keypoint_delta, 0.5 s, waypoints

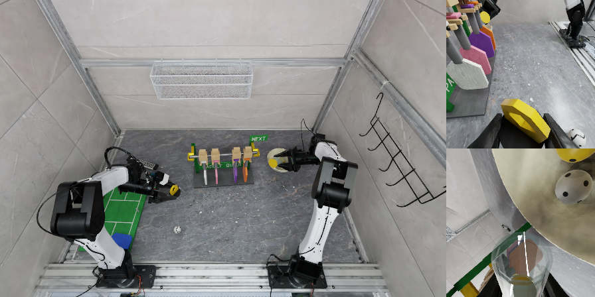R 251 782 579, -80 52 29, 25 74 -62, 41. L -198 758 404, 94 35 -2, -2 1 -100, 44. Camera 890, 0 77 64, 100 0 0

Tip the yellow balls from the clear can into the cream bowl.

R506488504495512458481456526 L500499500501500545499501457
